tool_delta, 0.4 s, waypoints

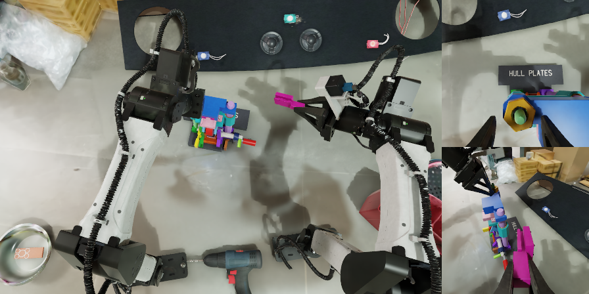R 189 534 273, -81 36 46, 49 1 87, 16. L -81 578 319, 12 84 53, 98 -1 -20, 49. Camera 829, 0 95 31, 100 0 0

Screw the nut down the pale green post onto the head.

R500500500500500500484 L514490484551527443501
